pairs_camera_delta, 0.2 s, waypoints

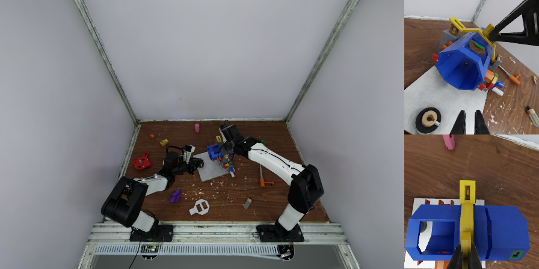R 123 64 891, -17 3 99, 95 -26 17, 8. L -10 146 887, 83 -20 53, 56 27 -78, 12. Camera 910, -2 -64 -77

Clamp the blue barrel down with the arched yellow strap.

R: position x=-1 y=-6 z=-2 rotation rx=+1.1 ry=-0.5 rz=+1.0 grip=-8 | L: position x=+0 y=+0 z=+0 grip=-1
